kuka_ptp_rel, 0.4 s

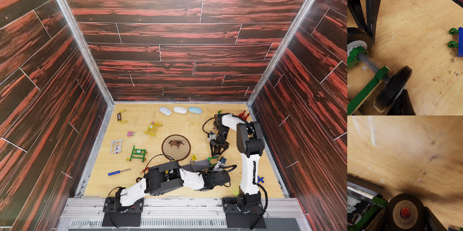R joints 9 128 89 -84 -15 -15, 276 -219 36, -55 18 -81, 22 -91 -35, 53. L joints -79 132 81 9 -25 -33, 175 -230 18, 54 -57 -62, -62 -77 16, 0. Camera -114 51 911, 62 0 -78, 0 -100 0

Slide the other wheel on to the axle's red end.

R: GRIP(40.2)
L: PTP_REL {A1 0.34, A2 -0.03, A3 -0.07, A4 0.19, A5 0.30, A6 0.35}
